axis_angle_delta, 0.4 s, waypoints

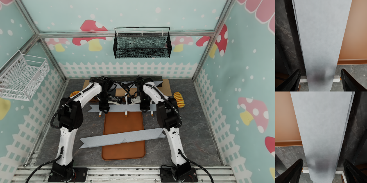R 420 -125 56, -1 -2 -100, 100 2 -1, 78. L 413 143 56, -1 1 -100, -100 -2 1, 78. Camera -119 -75 894, 63 0 -78, 0 -100 0

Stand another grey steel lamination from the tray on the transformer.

right position: 0.0 0.0 -0.1; rotation: -0.35 0.94 -0.02 0.1; gripper: 7.6
left position: 0.1 -0.1 -0.1; rotation: -0.20 -0.15 0.97 0.1; gripper: 7.6
